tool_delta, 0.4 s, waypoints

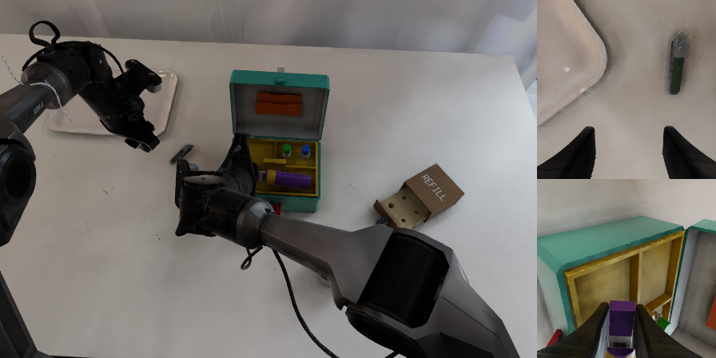R -33 610 357, 23 75 63, 11 -66 74, 17. L -248 618 448, 9 99 13, 77 1 -64, 47. Camera 693, 0 87 50, 100 -1 0

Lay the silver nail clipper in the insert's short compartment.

R501500500500501500483 L500500500499500499501
